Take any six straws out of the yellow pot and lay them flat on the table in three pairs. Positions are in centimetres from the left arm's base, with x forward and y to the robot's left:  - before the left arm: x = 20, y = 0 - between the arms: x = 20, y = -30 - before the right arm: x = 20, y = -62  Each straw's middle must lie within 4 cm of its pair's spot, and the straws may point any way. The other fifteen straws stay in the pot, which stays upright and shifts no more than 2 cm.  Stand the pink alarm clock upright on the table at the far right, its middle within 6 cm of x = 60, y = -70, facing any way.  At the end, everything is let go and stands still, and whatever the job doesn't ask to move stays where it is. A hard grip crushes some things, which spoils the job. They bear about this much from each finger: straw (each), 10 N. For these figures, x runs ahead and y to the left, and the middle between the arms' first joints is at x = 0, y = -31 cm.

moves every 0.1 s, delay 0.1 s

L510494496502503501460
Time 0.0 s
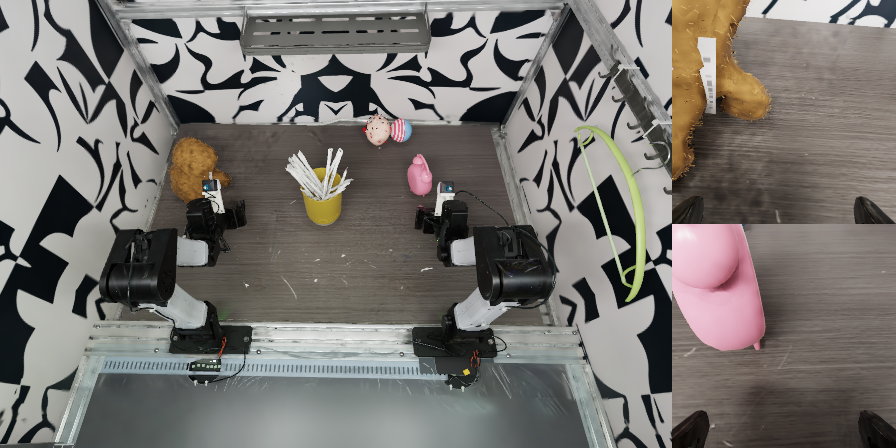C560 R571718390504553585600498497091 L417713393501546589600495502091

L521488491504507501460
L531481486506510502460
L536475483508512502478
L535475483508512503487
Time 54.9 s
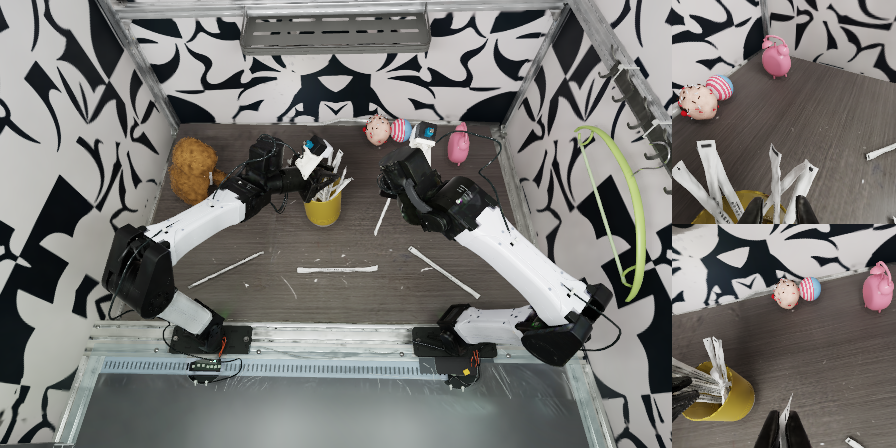C560 R534645368498554584597520490005 L497669384582539542545502411021

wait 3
R501508499496497498500 L502504503501498500500
R504516498493494496500 L505507506501496500500
R506528496488489492500 L508510510502494500500
R507539493483485489500 L510510511502494499500
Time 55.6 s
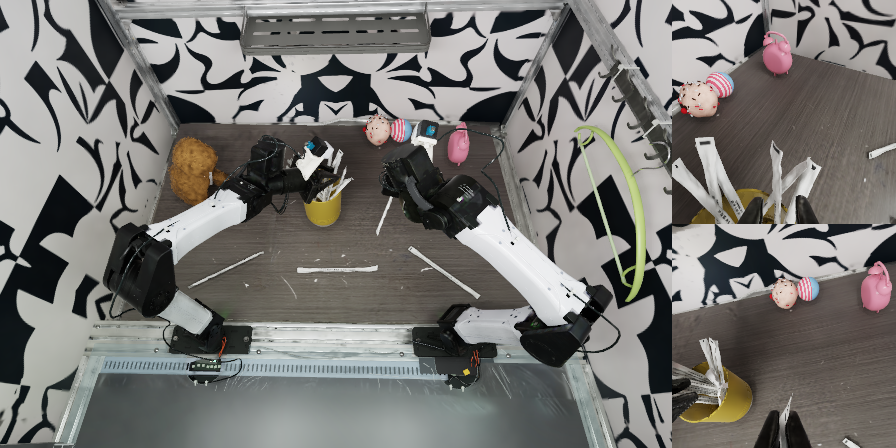C560 R536647369498556583598518490005 L498672385581540543546502411021

R508548489480481486500 L511506512502495499500
R508552486478479486500 L511502513502495498500
R508553484477477486500 L511498512503496497500
R507552483476477487500 L511494512503497497500
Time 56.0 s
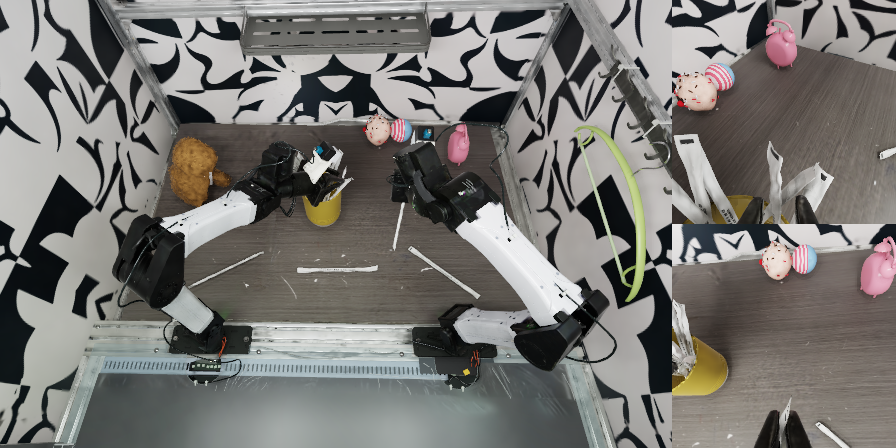C560 R540659369496570571600505501005 L501678387579543545549502413021

R507552483476476487500 L510489511504498496500
R507554483476476487500 L510487511504498496500
R508556483475476487500 L508485509504498496500
R508555482475476487500 L506485507503498496500
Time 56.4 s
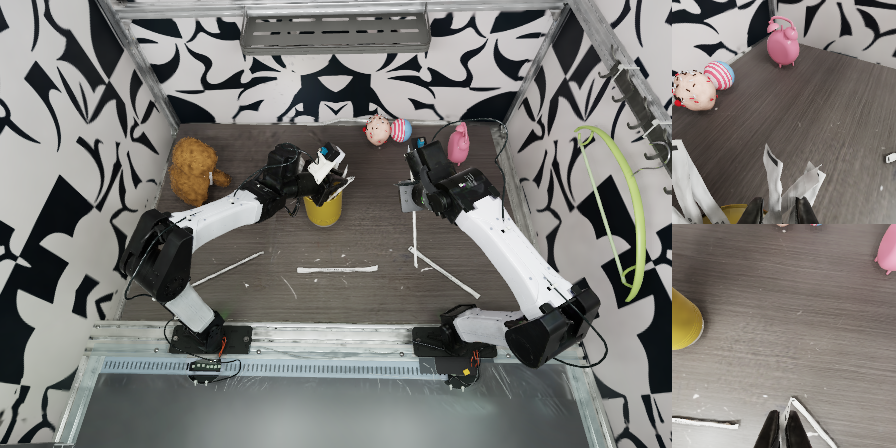C560 R545671368494584555598495518005 L503679388578542546549503413021

R508553482475477488500 L505485505503498497500
R509552480475477488500 L504485505503498497500
R511551480475477489500 L504485505503498497487
R512550479475478489500 L504486505503498497487
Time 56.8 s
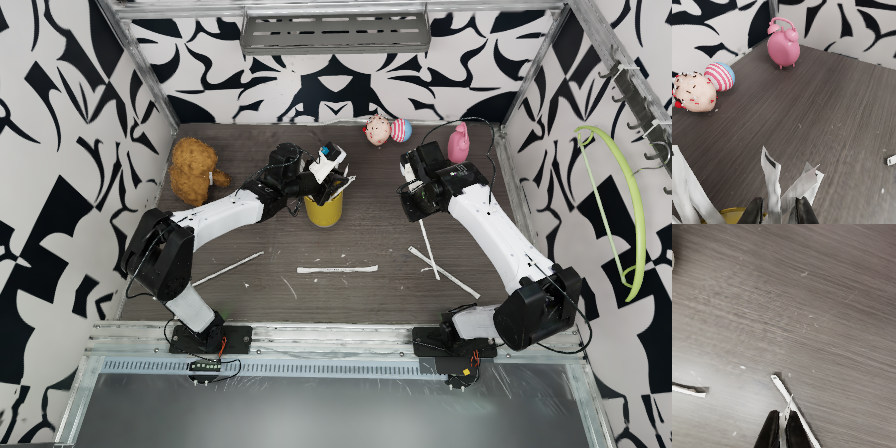C560 R549685367498593536592488537005 L503679389578542546550503413014

R512549479476478490500 L503488504503499497494
R512547478476479490500 L502492503502499498500
R511544478477480491500 L501495502
R511541479477481491500 L501497501
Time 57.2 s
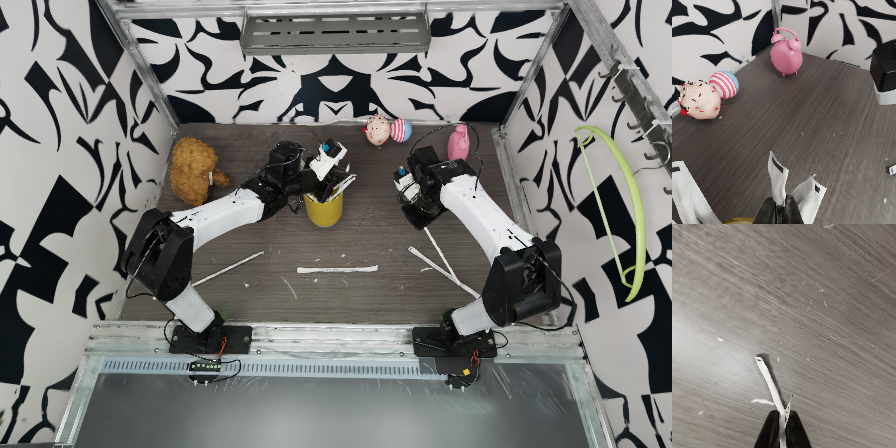C560 R553697366504598518582487555005 L504676390579539548551503414007

R510538479479483492500
R511536479479484492500
R511533479480485492500 L497494502499500498500
R511531480481487492500 L494488505499499497500
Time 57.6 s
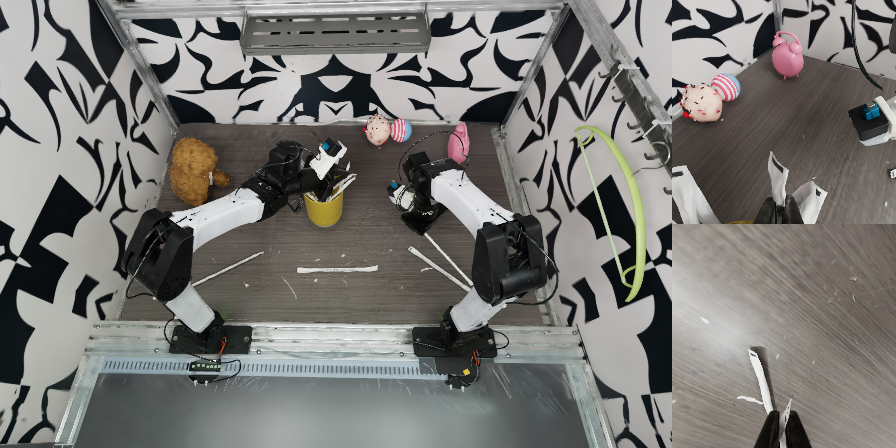C560 R554708365509600503572491569005 L504675390579538548551503414007

R508528480483487493500 L495476507499499496500
R506525480484488493500 L496467506498499495500
R505523480485489494500 L500460504498500497500
R505522480485490494500 L503460500497501499500
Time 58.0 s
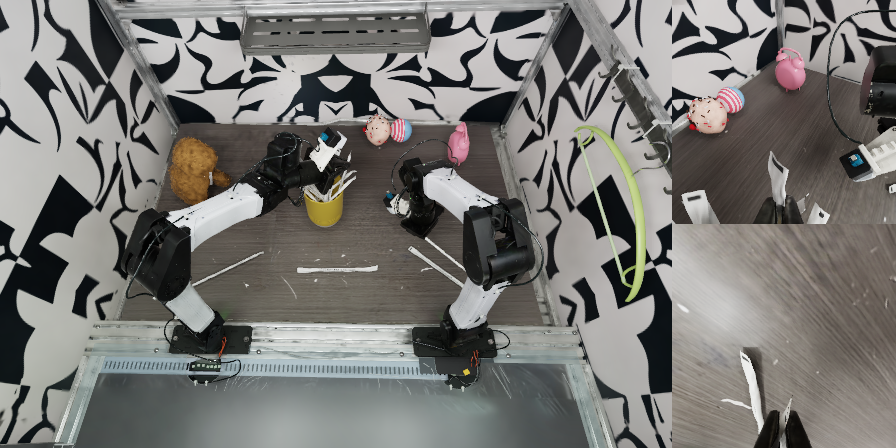C560 R556715365516599494564494576005 L506665393580533550552502415007

R504522481487493496500 L506463497497502504500
R503522481489495497500 L509468496497503507500
R502520481491497498500 L510476496496502510500
R502518481492497498500 L509487497495502511500
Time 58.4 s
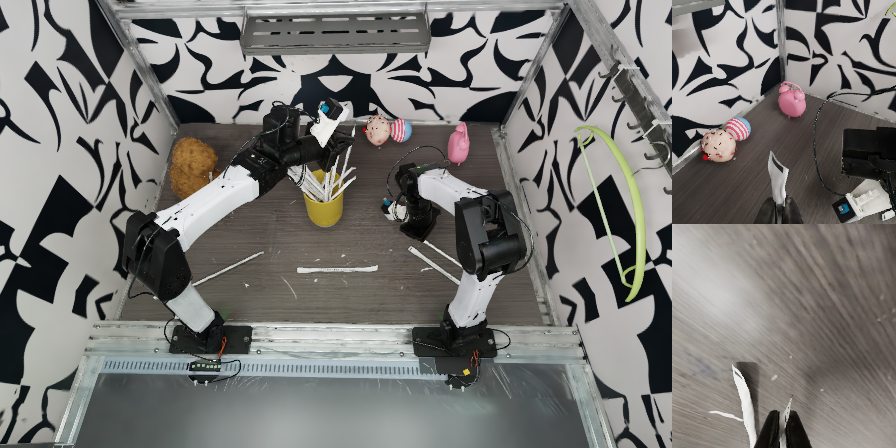C560 R557720365518598491560496580005 L509645394581529550551505414007

R502514481492498498500 L505499498494501511500
R501510481492498499515 L501504499493500510500
R501508481492498499515 L500506499494500508500
R502506480491498499509 L501504499495500507500
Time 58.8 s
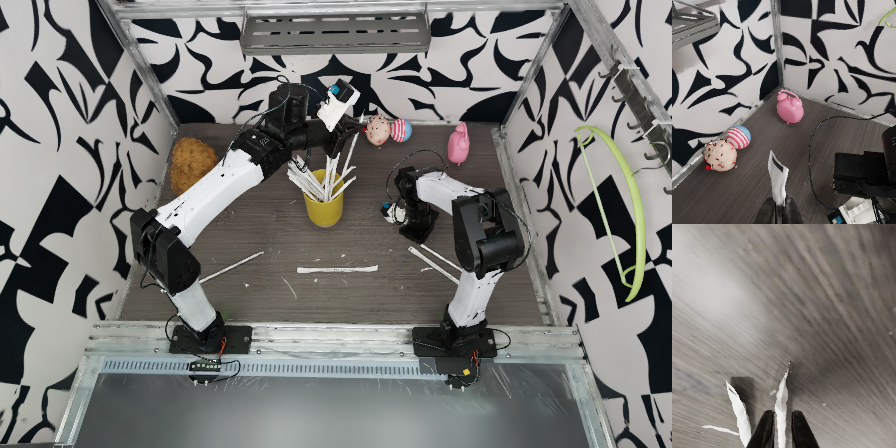C560 R557722365519598492560495580020 L512639394580534549551506414007

R502506479491499499500 L500503498496500506500
R502506479491499498500 L500503498496500505500
R502505480491499499500 L499505498496500505500
R501503485493499499500 L500505499497500505500
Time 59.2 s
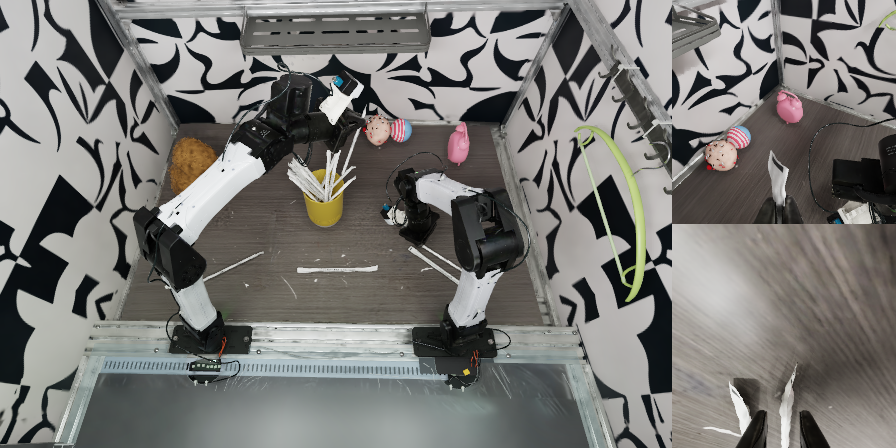C560 R557724362520597488559498581020 L513636394579536549551505414007

R501500490496500500500 L500505500497500504500
R500499495 L500504500497501504500
R499499497 L499506499497501504500
L499508499497501504500
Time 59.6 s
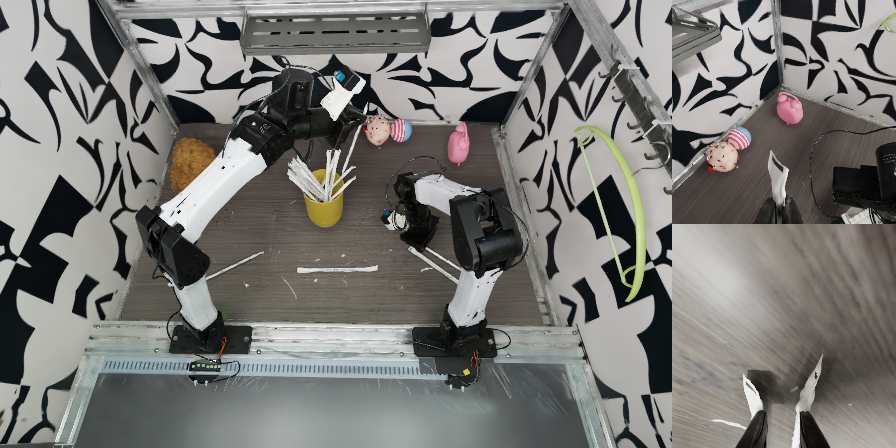C560 R558724360521597484559500581020 L513633395579536549551505414007

L498511498497501504500
L499512498497501504500
L499511499498501504500
L499510499498501503500
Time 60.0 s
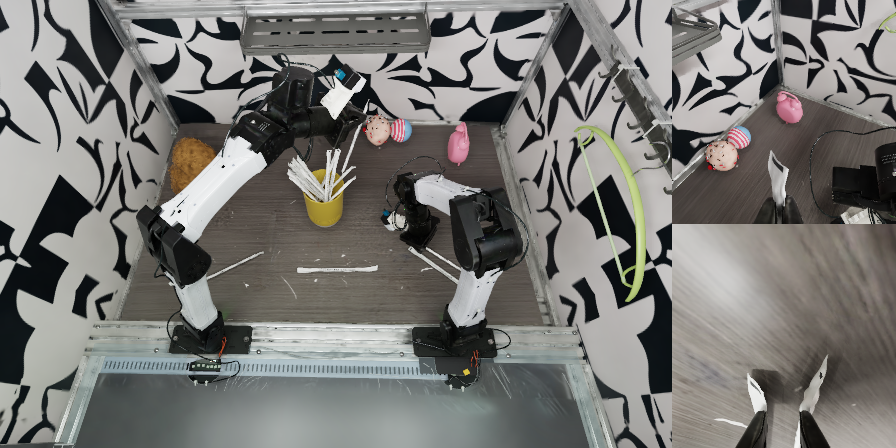C560 R557724360520597484559501581020 L513634395579538549551505414007

L499508499499500503500
L499505499
L499503499
L500502500
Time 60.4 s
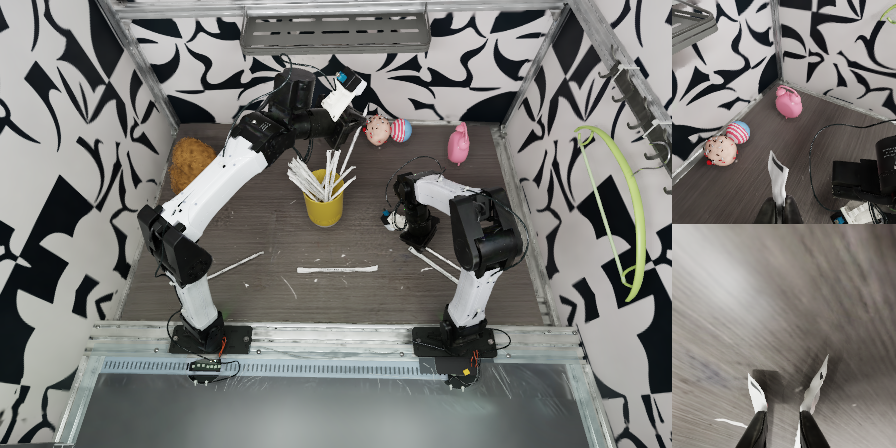C560 R557724360520597484559501581020 L513636394578540548550505414007

hold
R500499502 L501491500499500501500
R501499502501499500500 L501481499498500502500
R502489503502501500500 L492484497496499505500
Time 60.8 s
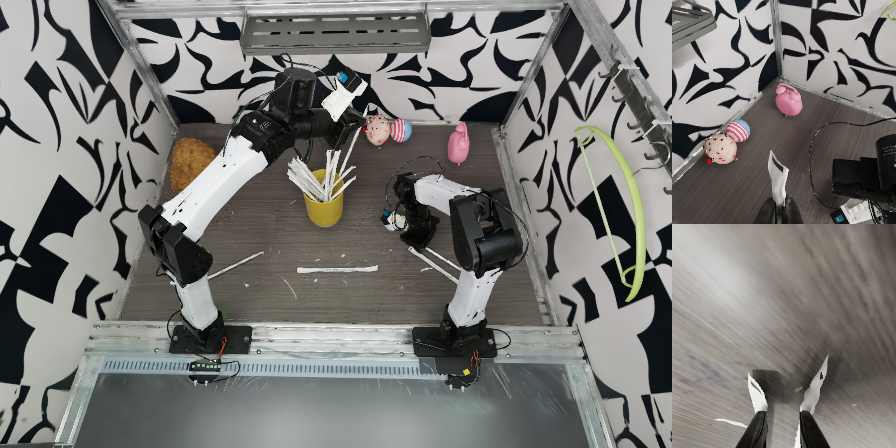C560 R557724360520597484559501581020 L514634395578541548550506414007

R503479503503502501500 L481495493494498509500
R500475503506505503508 L470517488491498514500
R497474504509508505508 L465531486489498516500
R495480503509509506505 L463535487489498516500
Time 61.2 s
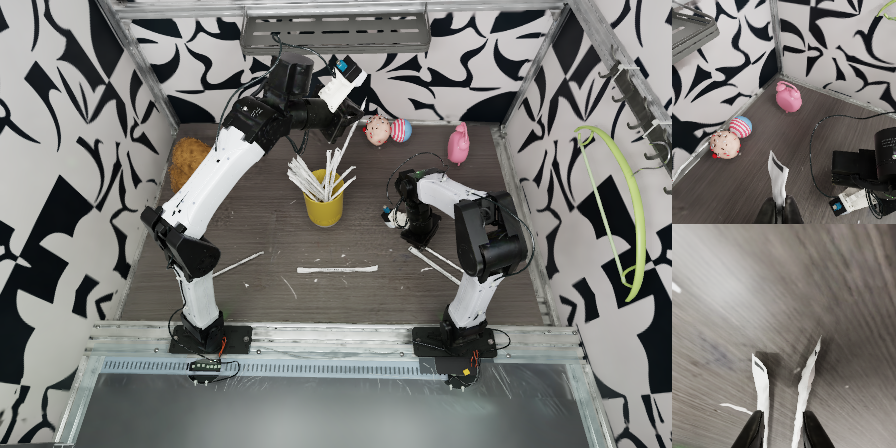C560 R557718360518598489560498580028 L510633392574549546549506413007

R491484502509510507500 L459533485490498514500
R489487501509511507500 L457526481492499513500
R487489501509511507500 L456522479494499511500
R488492503508509506500 L465512483497499508500
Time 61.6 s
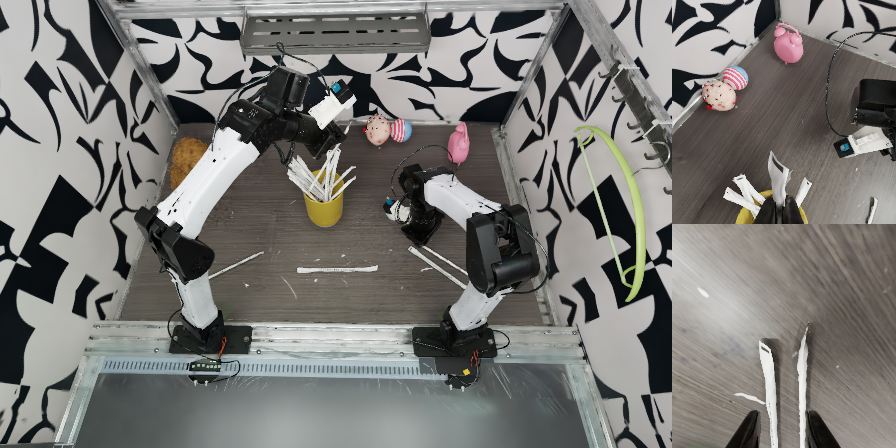C560 R555713360511599497567495574028 L499646388564566540549504413007

R486492505509509507500 L466515484497499508500
R485492505510510507500 L467518485496500508500
R483490506512511508500 L462525483494499510500
R485491507510510507500 L468519486496499508500
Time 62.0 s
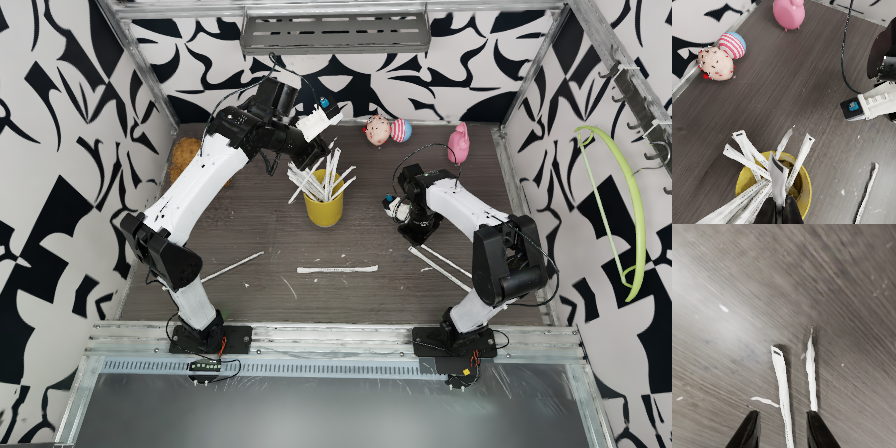C560 R551710360506600504573493568028 L490653385558574536549504413007

R484492508510511508500 L468518485496499508500
R483492509511511508500 L467519484496500508500
R481490508512511509500 L463524483495499509500
R484490509511510508500 L468519485496499507500
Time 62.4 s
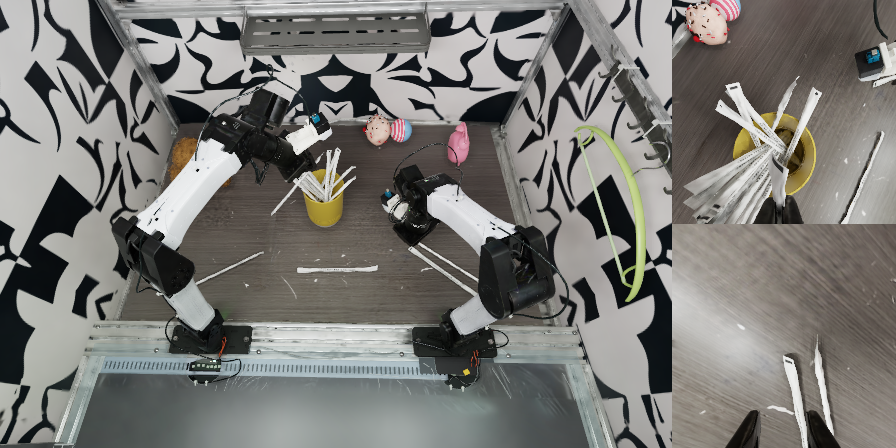C560 R546707360501599512578492562028 L482662381550581531548504413007

R483490511511511508500 L469520484496500507500
R482491511511511509500 L469521484496500508500
R479490510513512509500 L464525482495499509500
R483490510512510508500 L470520485496499508500
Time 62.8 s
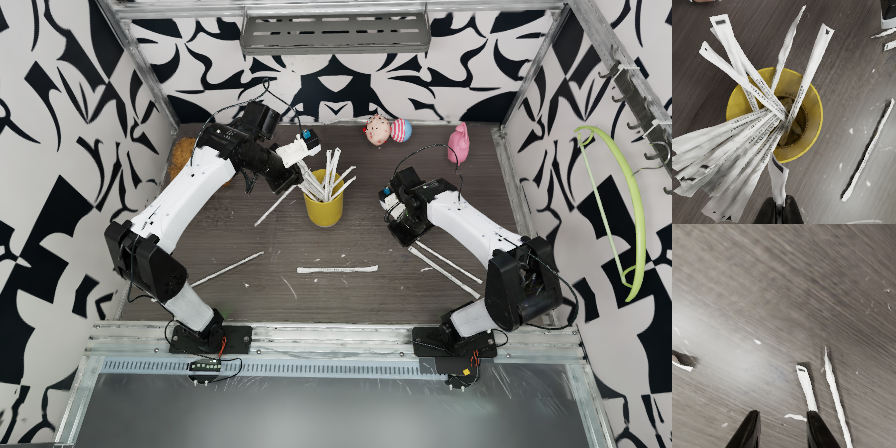C560 R542705359496598520583492555028 L474671377543586527548503412007

R482489512512511508500 L470520485496499508500
R482488514513512509500 L469522485496500508500
R481488514514513509500 L464527483495499509500
R485488514513511508500 L470521485496499507500
